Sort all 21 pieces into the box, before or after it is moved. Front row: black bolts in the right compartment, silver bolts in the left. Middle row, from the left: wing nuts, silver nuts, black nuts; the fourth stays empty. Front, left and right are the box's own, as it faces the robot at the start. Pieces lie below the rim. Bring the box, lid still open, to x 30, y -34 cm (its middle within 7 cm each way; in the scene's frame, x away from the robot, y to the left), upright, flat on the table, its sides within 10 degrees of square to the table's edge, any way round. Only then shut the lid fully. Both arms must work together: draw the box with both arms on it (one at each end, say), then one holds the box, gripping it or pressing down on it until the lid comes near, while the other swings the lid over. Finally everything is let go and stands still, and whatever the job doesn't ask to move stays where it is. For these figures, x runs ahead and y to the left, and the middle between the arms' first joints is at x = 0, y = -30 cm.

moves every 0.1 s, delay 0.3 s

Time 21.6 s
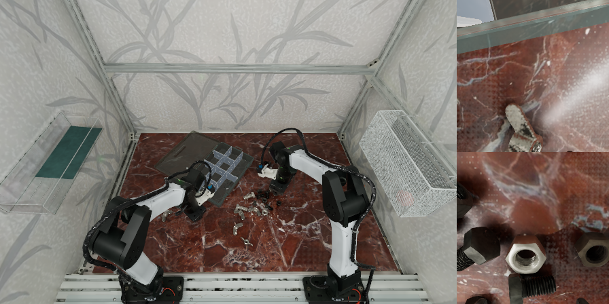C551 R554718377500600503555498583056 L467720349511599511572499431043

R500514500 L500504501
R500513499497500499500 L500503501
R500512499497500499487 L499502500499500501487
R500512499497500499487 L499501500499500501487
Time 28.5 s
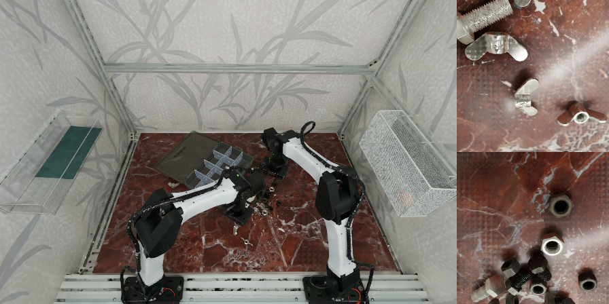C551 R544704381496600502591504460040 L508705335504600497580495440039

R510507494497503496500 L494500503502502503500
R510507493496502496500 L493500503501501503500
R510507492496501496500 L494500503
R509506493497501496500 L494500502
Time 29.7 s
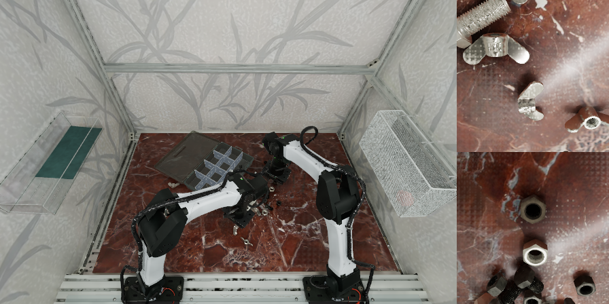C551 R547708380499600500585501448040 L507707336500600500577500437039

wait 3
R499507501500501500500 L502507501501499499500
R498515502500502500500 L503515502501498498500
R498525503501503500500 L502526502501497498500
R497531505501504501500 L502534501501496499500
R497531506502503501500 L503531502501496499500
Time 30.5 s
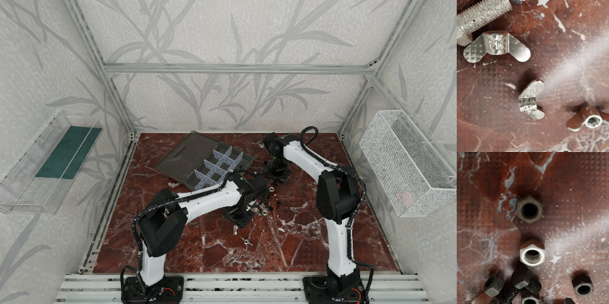C551 R548709379500600499585500448040 L507707336500600499577500437039

R496529507502503501500 L504526503501497498500
R496526507 L505519503502498497500
R496524507 L504516502502498498500
R496521506 L503515502
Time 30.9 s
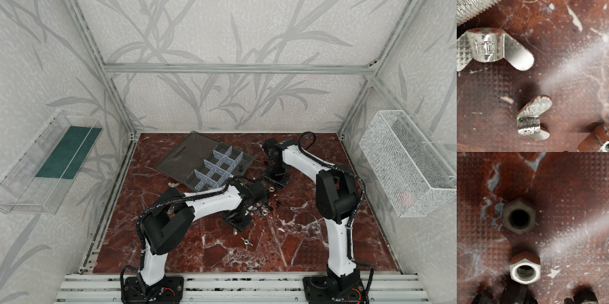C551 R548716378500600499584499446040 L506716335498600498578500438039

R497519505 L502514501
R497516505 L501511500
R498513504 L500508500
R498511503 L501505500
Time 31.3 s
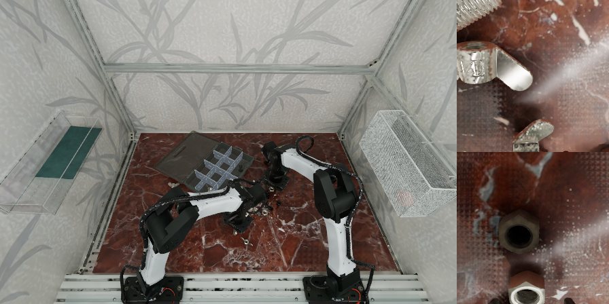C551 R548721378500600500584500446040 L507720336499600499579500438039

R498510502 L500504499
R498509502 L499504499500499500489
R498509502 L499503499500499500489
R499508502 L498501498500499501466
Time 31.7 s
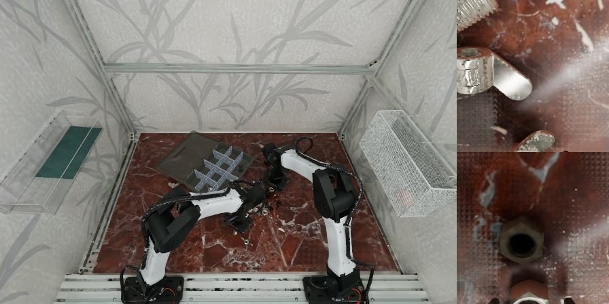C551 R547722379499600500584501446040 L507722336500600499579500438039

R499505501 L498499498500499501472
R499503501499500500491 L494484505501495502484
R499502500499500500491 L489470512501492504483
R499501500499500500474 L469443534504480511483
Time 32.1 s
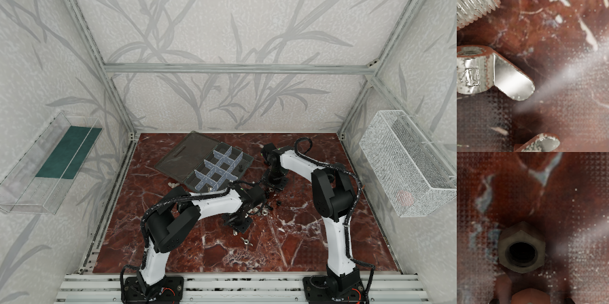C551 R547724379500600500583500445040 L507722336500600500579500439017

R498500501499500500478 L452421554508468518490
R498500501500500500488 L434423568512459523490
R498501501500500500488 L422438569513455527490
R498501501500499501488 L418470562513455529490
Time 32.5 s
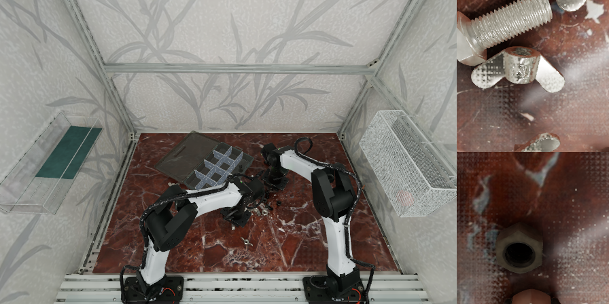C551 R548724379500600500583500445023 L504714343496600502586505449018

R498501501 L422489559514457529490
R498501501 L441501541512468523490
R498501501 L460505527510479516490
R498501501 L478499510506489510490
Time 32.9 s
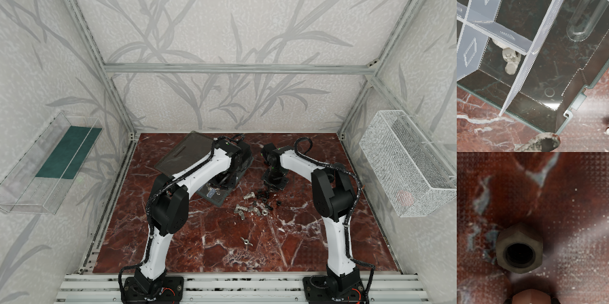C551 R548724379500600500583500444023 L485697370474596511596527495018

R498501501 L490493504504495506490
L494492501503498504490
L495492501502499503490
L496492500501500503490
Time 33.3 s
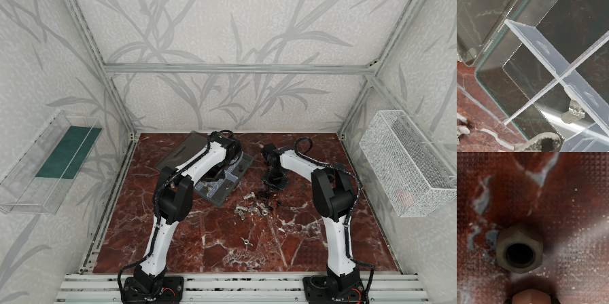C551 R548724379500600500583500444023 L473701379458590510590540520018

L496493500
L497493500
L498495500
L499497499
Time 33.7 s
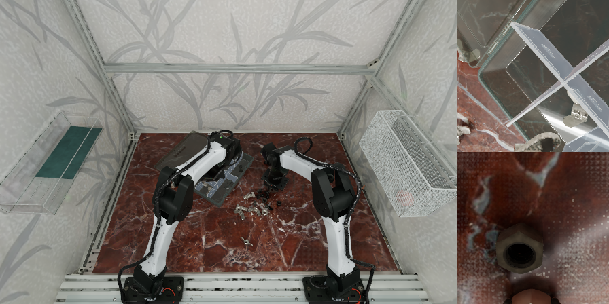C551 R548724379500600500583500445023 L473700379457589511589541521018

hold
hold
hold
hold
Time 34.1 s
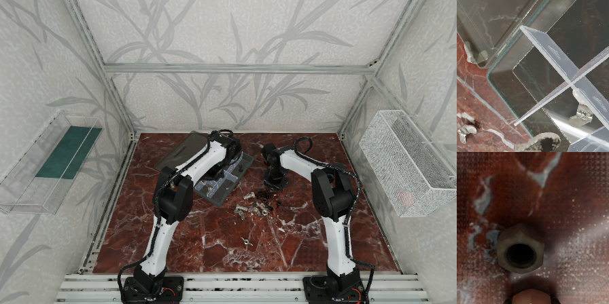C551 R548724379500600500584500445023 L472699379455589511588542522018

L501504499502500498490
L500508499504500497490
L499517498504500497490
L498518499504501497490
L500512503506501496490
L501508504506501496490
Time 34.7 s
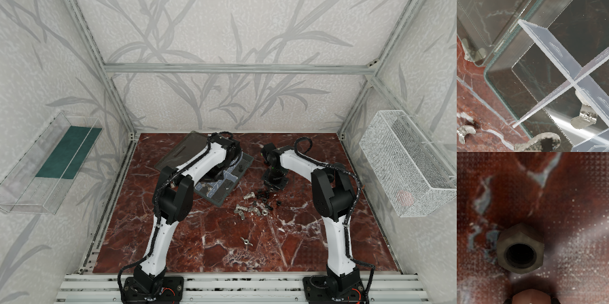C551 R548724379500600500584500445023 L471702378454588510588544521018

L501504505506501496490
L500500504505501496490
L499501503503501498490
L499503502502501499490
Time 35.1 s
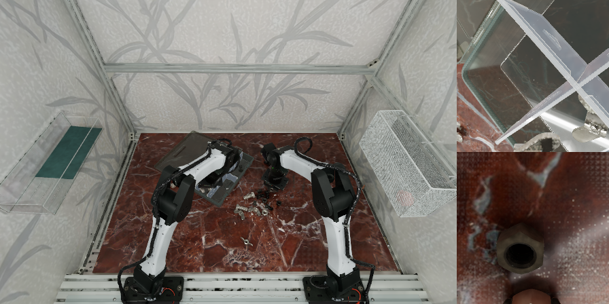C551 R548724379500600500584500445023 L470710376454588509587544521018

L500501502502501499514
R500500500 L499500501501501499506
R500488500 L498500500501501499506
R500475501
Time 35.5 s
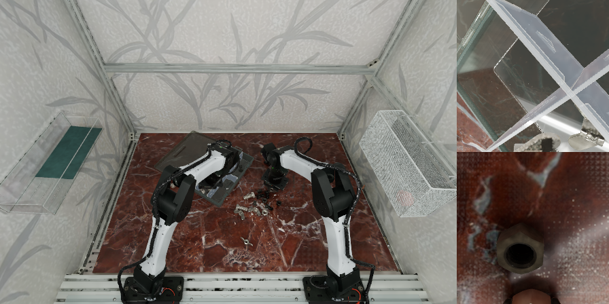C551 R548724379500600500584500445023 L470711377454588511588543521018

R493449501503495501490 L500483500501502498500
R488424501505489502490 L501464501501504496500
R468420504509473503490 L487453490496514490500
R448422503512458504490 L473445478490524485500
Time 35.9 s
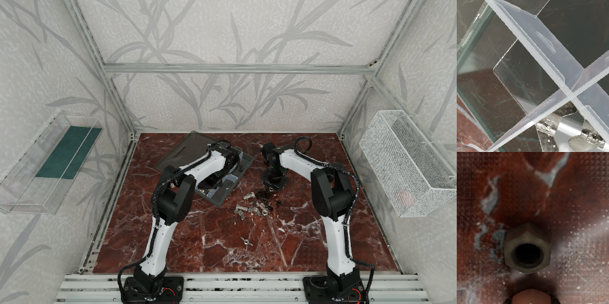C551 R547722380499600499584500445023 L470712377454588511588543521024

R428440505518444503490 L448459457485537479513
R419460508522438502490 L435479448482546475513
R420481510524436498490 L433509444482551474507
R421488515527436496490 L442525453487554472500
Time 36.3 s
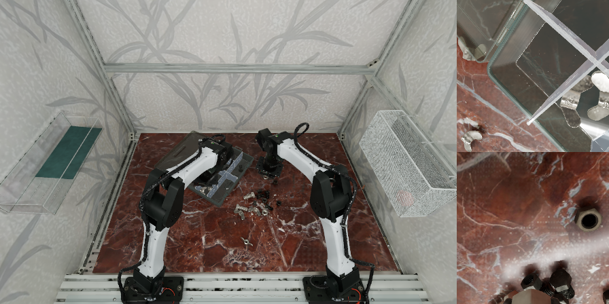C551 R536704386493599509594509468023 L464700373462592512592537509027

R420482520531438495490 L466532471493546476500
R418474524535439495490 L485529487498537480500
R429472522534448496490 L503520502502526486500
R442475519530457496490 L509514507503517490500
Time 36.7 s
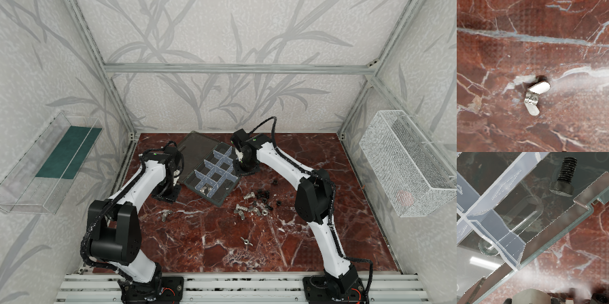C551 R510704387484597519594509532023 L436700351485599500595514472036

R468484512521473496490 L510508508503510492500
R485489510514485497490 L508506507502506494500
R495486507509493499490 L507505505502503494500
R497483505507497500490 L507505504502502495500
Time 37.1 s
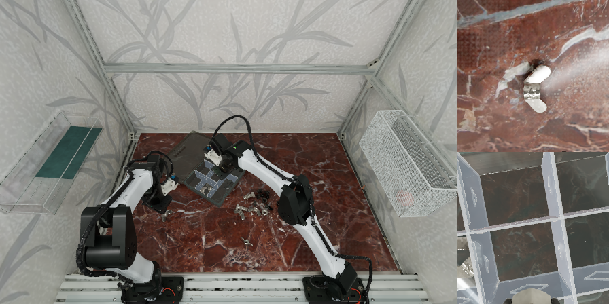C551 R489705391474592530565493576023 L433706348495600498587504450036

R498483504506499501490 L507505504502502495500
R498483504506499501490 L506505504501502495500
R497482504506500502490 L505504503501501495500
R497482503505500502490 L504503502501501497500
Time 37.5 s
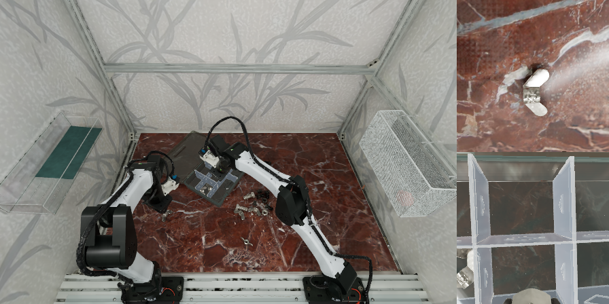C551 R487706392474591533557487581023 L433706349496600499585503448036

R498482502504500502490 L502502501
R497481501504500502490
R497481501504500502490
R497482500503500503490
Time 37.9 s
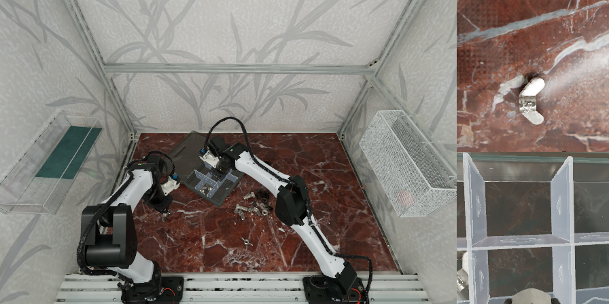C551 R487707393474591534557486581023 L434707349499600500585500447036

R498482500503500503490
R499485501502500502490
R500492501
hold
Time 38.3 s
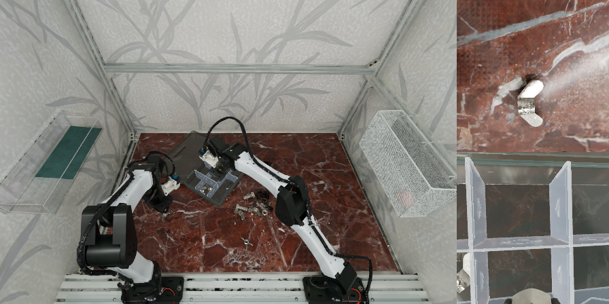C551 R486705393474590536557484581023 L434707350500600500585500447036

R500503500
R500503500
R500503500
R500504500
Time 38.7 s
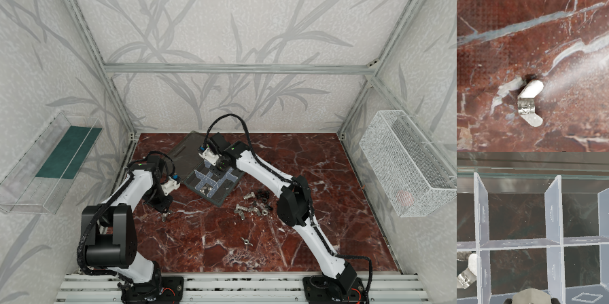C551 R486702393472589537557484581023 L434707350500600500585500447036

R501506499
R501508499
R501510499
R501509499
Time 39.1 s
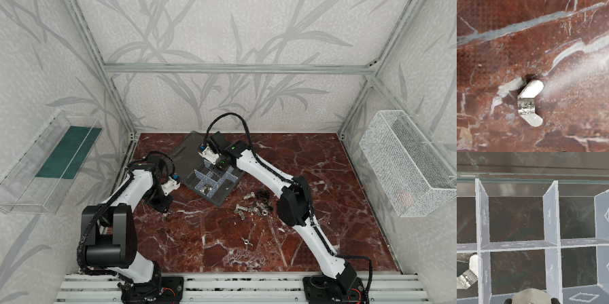C551 R486700394472588538557483580023 L434707350500600500585500447036

R500509500
R500508500
R500507500
R500504500
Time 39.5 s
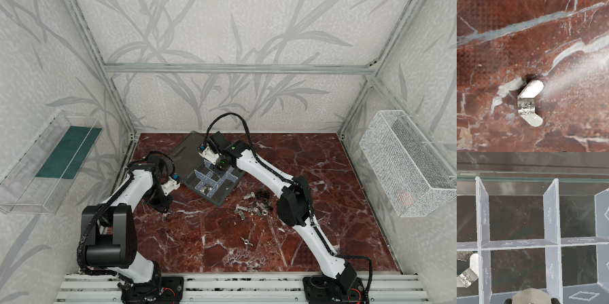C551 R486700393472588538557484581023 L434707350500600500585500447036

hold
R500498500
R500498500
R498507503 L499508501500500500505
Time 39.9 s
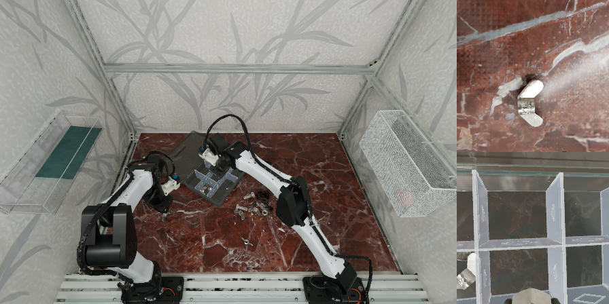C551 R486703393473589537557484581023 L434707350500600500585500447036

R496517505500501501490 L498516503501500500505
R493526507 L497526502
R492535507 L496532503
R494537506 L496529504
R495533504 L497524506
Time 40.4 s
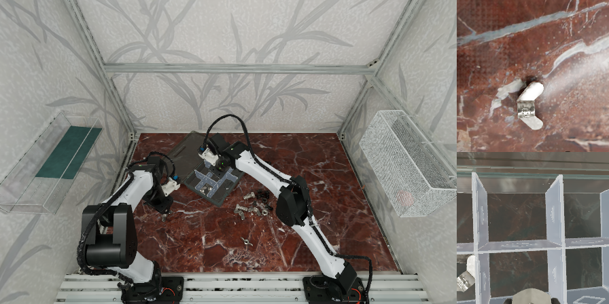C551 R486703394473589537557484581023 L434709349500600500585500447041

R496523504 L498518507502500500500
R496516503 L499516506
R497512502 L499514504
R498511501 L499513502
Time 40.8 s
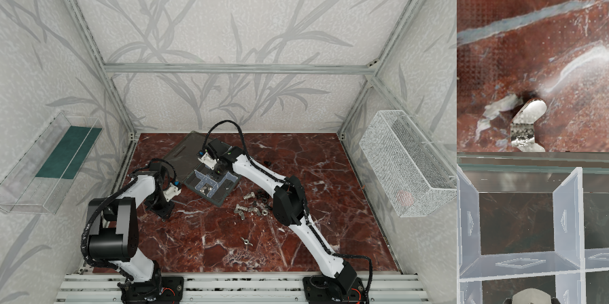C551 R484712395473589536557484581023 L434718349500600499585499447041

R499511500499501500514 L499510501
R500511499498501499506 L499507501
R503494496 L499505500
R506476493499501500500 L499504500
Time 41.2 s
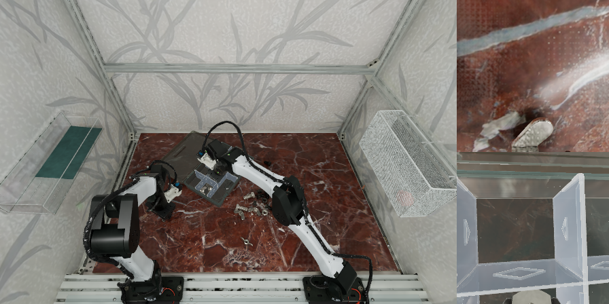C551 R483713396472588537557484581024 L434721350500600499585500447041

R521456484498499498500 L499503499499500500488
R533438475497498497500 L499502499499500500488
R555437462495495494500 L499501498499500500464
R573447454493492491500 L499499497499500500471
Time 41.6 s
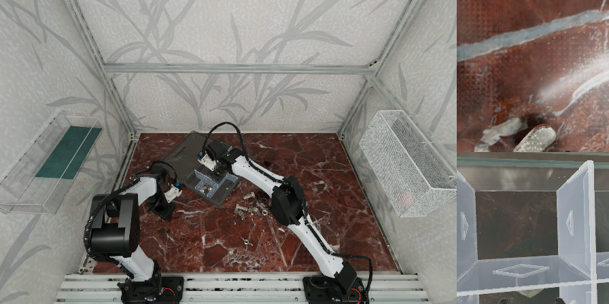C551 R484715395474590535557484581029 L434722350500600500585500447039

R587470446489489488507 L505485504503504500483
R593487447486488486507 L510470512507507500483
R593497446484487485500 L532442529518520501483
R589498443484485486500 L553416545528531502490
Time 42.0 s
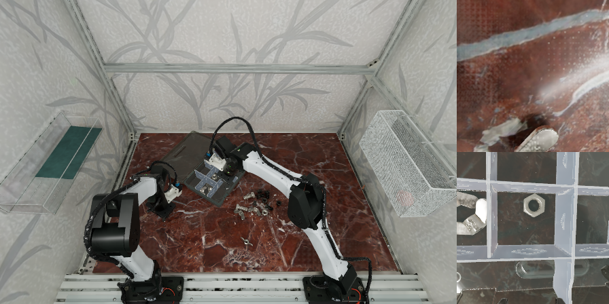C551 R499700383480593529551485584030 L434722350500600500585500447018

R581507446485485488500 L572417559535541506490
R575516451487486490500 L578430566538543510490
R555521463490489493500 L573466559534541515490
R537521473492491496500 L567489557534538518490
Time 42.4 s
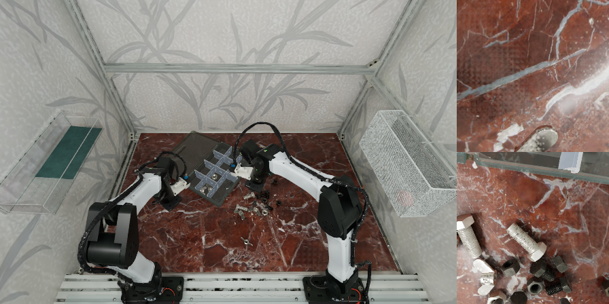C551 R527700368493599514541490591035 L445707358501599517572511431018

R518514485495494499500 L548499548528527515490
R509510490496496500500 L532500539523517510490
R505503492496498500500 L515493528517508505490
R505502491496498500500 L507487522513503502490
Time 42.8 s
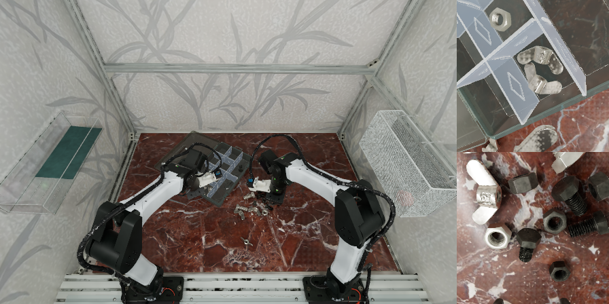C551 R544707358501600503533497594035 L469700371504591542532539414018

R506502490495499500500 L504487517510501500490
R506502490495499500500 L504488513508500500490
R506502489495499500500 L504489512507500499490
R506502489495499500500 L504490511506500499490
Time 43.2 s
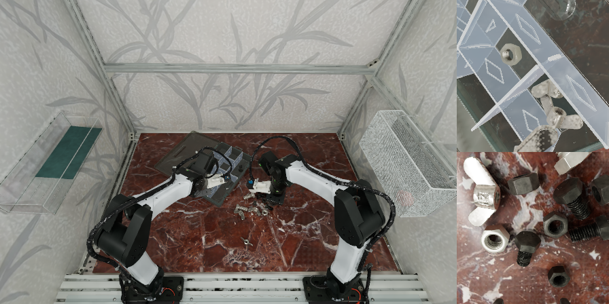C551 R544708359500600504531496595035 L474702376503586551520550415018

R506502490496500499500 L504491509505500499490
R506501491496500499500 L503493507504500499490
R504499493 L503494505503500499490
R503498496 L503495503
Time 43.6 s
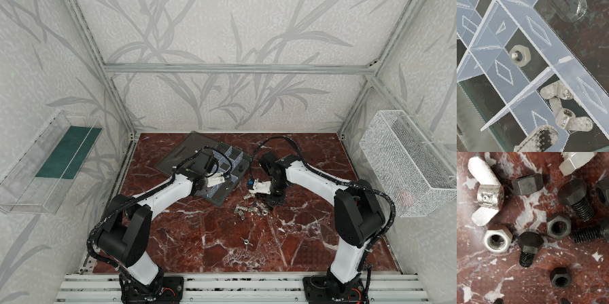C551 R544709358500600503530498595035 L474701378503584554520552417018

R501498498 L502497501
R501498500 L501497501
R500498500 L501498501
R500498501 L500498501
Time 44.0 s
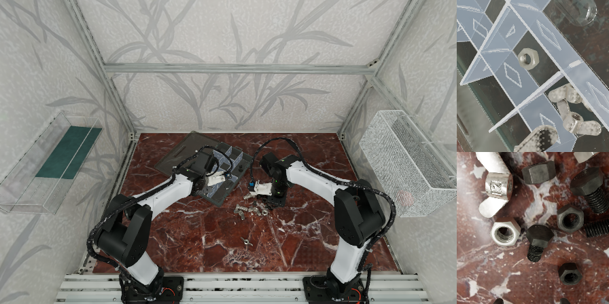C551 R545709356500600499530501595035 L475700379504583556520555419018

R500498501 L500498500
R499498501 L500498500
L500498501
L500498500
hold
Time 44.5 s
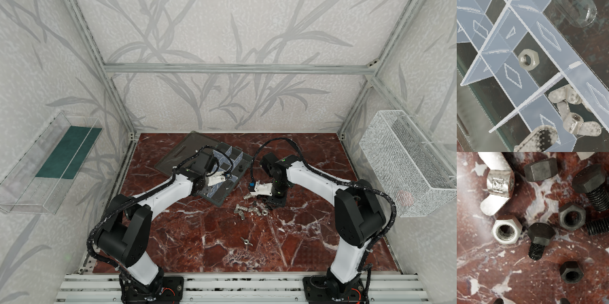C551 R545709356500600499530501595035 L475700379504583556520555419018

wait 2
R499507502501500500494 L501505503496500500490
R499515504502500500494 L503511507492500500490
R499524504 L503521509489500500490
R498531506 L501534505486500501490
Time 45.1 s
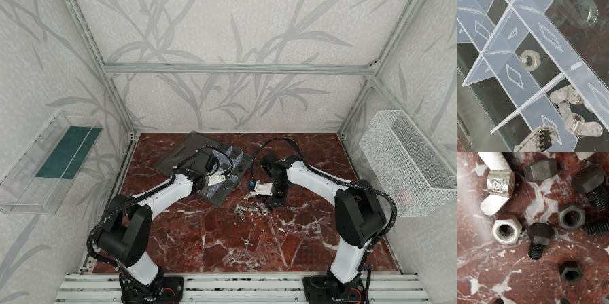C551 R545709356500600499530501595034 L475699380504582557520555419018

R498530506 L496540497487500502490
R498530507 L495538494491500501490
R498529505 L497529494494500501490
R499527505 L497525495496500500490
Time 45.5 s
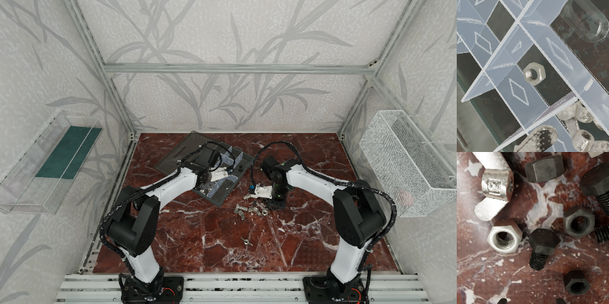C551 R546714355500600500530500595030 L477703384504585552520550416017

R499524504 L496522494496500501490
R500522503 L496520493495500501490
R500518503 L495517493495500501514
R501516502 L495516493495500501506
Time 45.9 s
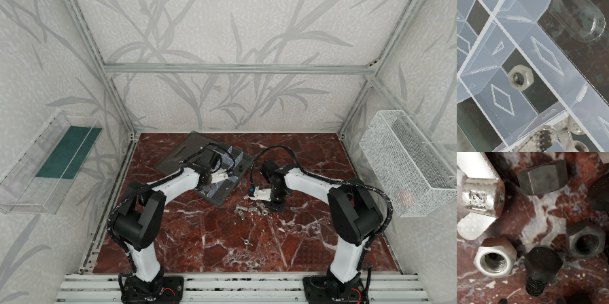C551 R545719356499600501530499595030 L477707384504587550520548415017

R501513502 L495516493495500501506
R501512500 L495517492495500501500
R502512500497500498493 L496503491496497498500
R502511500497500498493 L498486490497494496500
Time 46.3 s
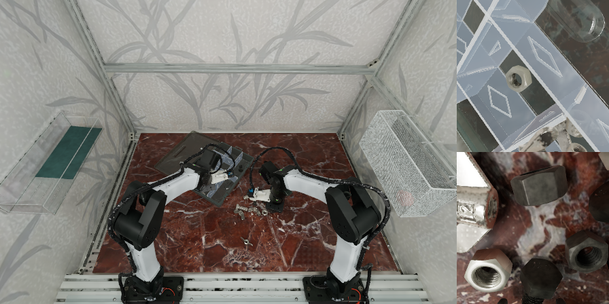C551 R545721356499600502530498595030 L477708384504587549520548414025

R502508499497500498479 L500466482495483488500
R501501500499500499483 L501449474493472481500
R500484502500500500491 L505446471491459474517
R499470503501501501492 L506456468488451470517
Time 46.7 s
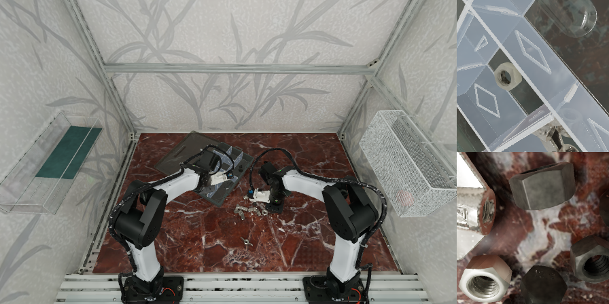C551 R545723356500600501530500595020 L476710382503589546522544413024

R496445508502507502492 L507479464483446469510
R492423513505514503490 L507495462480444469500
R482421529507532507490 L505505463479447474500
R475431538507548509490 L504508465481450477500
